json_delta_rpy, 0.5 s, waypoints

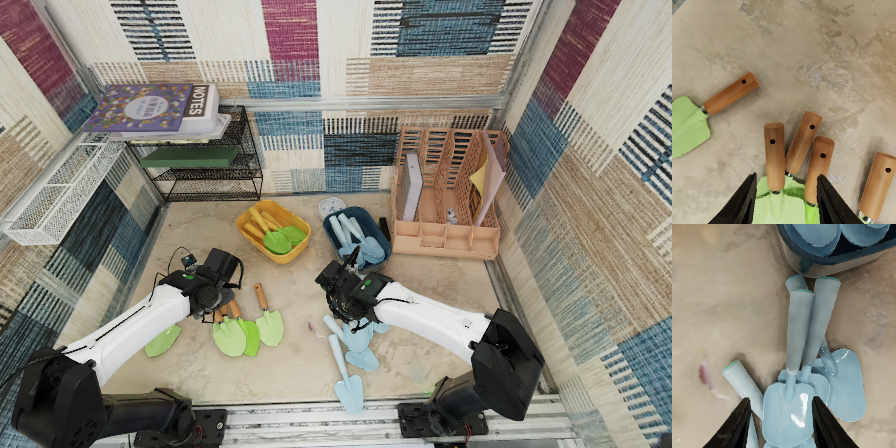R 249 -102 111, 44 3 -90, 7 -100 0, 44. L 278 266 106, 41 31 -86, 58 -82 -2, 44. Camera -120 -60 882, 64 -1 -77, -3 -100 -1

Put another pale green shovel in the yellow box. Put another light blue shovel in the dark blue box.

{"right": {"position": {"x": -23.0, "y": -16.7, "z": -6.0}, "rotation": {"roll": -1.7, "pitch": 0.7, "yaw": -5.1}, "grip": 0.49}, "left": {"position": {"x": -20.9, "y": 6.2, "z": -2.9}, "rotation": {"roll": 0.0, "pitch": -0.2, "yaw": 0.4}, "grip": 0.49}}
